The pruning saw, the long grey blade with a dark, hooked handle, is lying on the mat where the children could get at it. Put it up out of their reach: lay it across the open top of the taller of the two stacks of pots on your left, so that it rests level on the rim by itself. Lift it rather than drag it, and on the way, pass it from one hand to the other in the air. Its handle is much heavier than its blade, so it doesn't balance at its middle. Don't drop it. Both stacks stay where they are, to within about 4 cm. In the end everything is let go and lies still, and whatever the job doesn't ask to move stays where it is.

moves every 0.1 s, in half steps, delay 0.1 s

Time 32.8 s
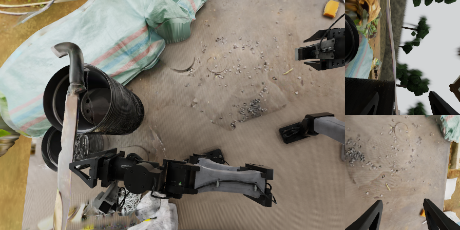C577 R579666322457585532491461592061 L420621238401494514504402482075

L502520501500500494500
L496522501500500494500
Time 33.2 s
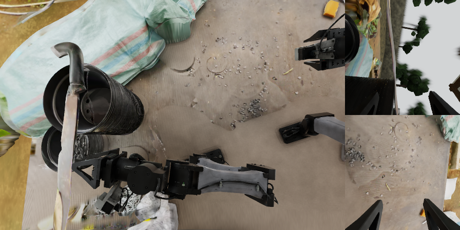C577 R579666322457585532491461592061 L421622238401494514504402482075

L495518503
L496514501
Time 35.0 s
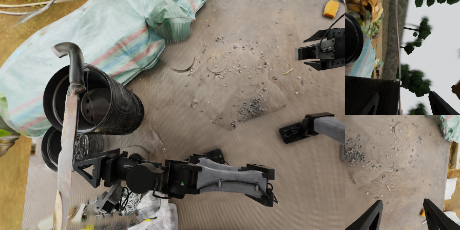C577 R579666322457585532491461592061 L420624238401496514501402482075

done
